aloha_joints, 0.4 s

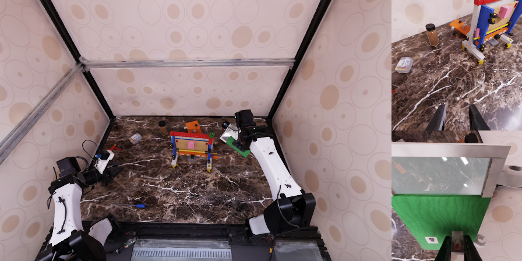R joints 12 84 84 -60 17 -43, 357 -282 244, 54 -18 -82, 61 -60 53, 14. L joints 33 54 43 -52 56 59, 236 294 199, 67 -55 -49, -63 -78 0, 31. Camera -121 -72 885, 64 2 -77, 2 -100 -1
[0.578, 0.942, 0.746, -0.910, 0.982, 1.027, 0.33, 0.203, 1.460, 1.474, -1.048, 0.295, -0.750, 0.15]

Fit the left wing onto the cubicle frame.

[0.578, 0.942, 0.746, -0.910, 0.982, 1.027, 0.33, 0.387, 1.421, 1.630, -1.207, 0.338, -0.439, 0.00]
